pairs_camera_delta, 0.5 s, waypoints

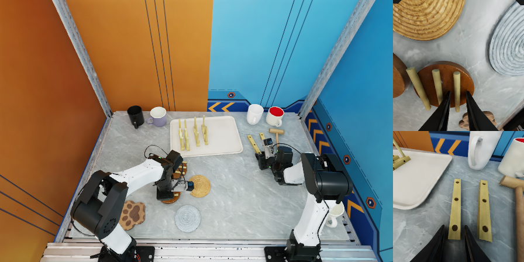R 323 119 1030, -26 -28 92, 95 -23 19, 34. L -124 277 873, 0 65 76, 7 76 -65, 28. Camera 874, 0 -65 -76

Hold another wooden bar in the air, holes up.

R: position x=-2 y=-2 z=+2 rotation rx=-0.1 ry=+0.5 rz=+0.2 | L: position x=+0 y=+0 z=+2 rotation rx=+0.0 ry=-0.3 rz=+0.1
